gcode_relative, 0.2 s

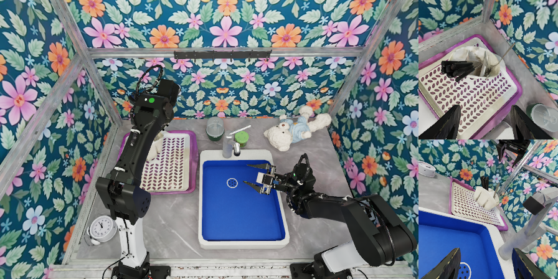R 301 -75 176, 37 93 -7, 80 -27 54, 60. L 451 274 292, 51 41 -76, 77 -61 19, 59. Camera -109 70 892, 63 0 -78, -1 -100 -1

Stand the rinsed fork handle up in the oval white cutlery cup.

T2 G91 G1 X0.3 Y0.2 Z0.1 A0.0 B0.0 C0.0 S60.2
